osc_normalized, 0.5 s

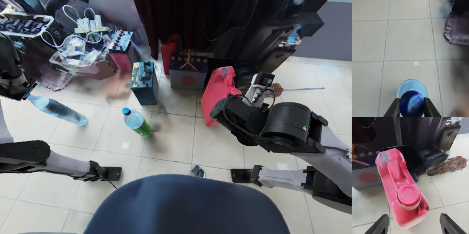R 267 -229 368, 82 -29 -49, -33 -94 2, 67. L 310 619 336, 8 69 -72, 99 -14 -3, 31. Camera 51 -4 725, 38 1 -92, 1 -100 -1

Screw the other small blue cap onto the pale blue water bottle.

[0.000, 0.000, 0.000, 0.000, 0.000, 0.000, -0.45, 0.006, 0.003, -0.099, 0.002, -0.001, 0.002, 0.43]
